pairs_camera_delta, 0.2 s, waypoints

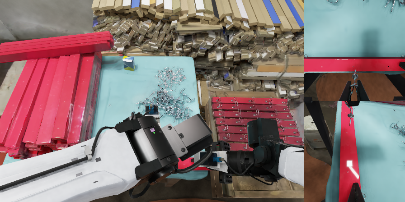R 125 172 521, -79 16 60, 7 -93 35, 0. L 5 146 464, 2 30 95, 100 -2 -1, 11. Camera 569, 0 -48 -88

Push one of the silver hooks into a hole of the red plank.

R: position x=+1 y=+8 z=+4 rotation rx=-0.3 ry=+1.3 rz=-0.4 | L: position x=-4 y=+8 z=+2 rotation rx=-1.5 ry=-1.4 rz=+1.3 grip=-11
